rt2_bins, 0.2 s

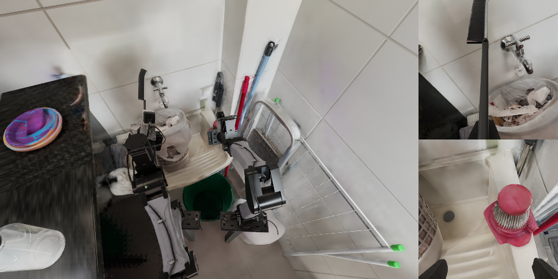R 390 -21 136, 66 29 -69, 30 -95 -11, 82. L 238 242 395, 93 31 -19, 23 -90 -37, 6. Camera -150 3 939, 53 1 -85, 3 -100 0

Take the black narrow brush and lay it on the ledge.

0 138 126 116 124 123 126 29 117 140 140 116 130 147 255
